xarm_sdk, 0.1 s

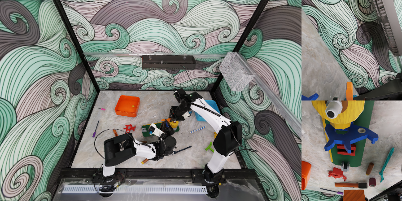R 303 -80 177, 0 42 -91, -97 -24 -11, 18. L 273 -38 191, 100 1 -1, 1 -45 90, 27. Camera -135 54 887, 65 0 -76, 1 -100 1
right.set_servo_cartesian([302.6, -80.3, 176.7, -173.3, 23.9, -73.4])
right.set_gripper_position(161)
left.set_servo_cartesian([272.5, -38.1, 190.6, 90.8, -26.4, 90.1])
left.set_gripper_position(241)

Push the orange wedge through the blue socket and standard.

right.set_servo_cartesian([302.4, -80.0, 176.9, -173.2, 24.1, -73.3])
right.set_gripper_position(0)
left.set_servo_cartesian([286.3, -40.9, 188.4, 90.5, -26.8, 89.2])
left.set_gripper_position(233)
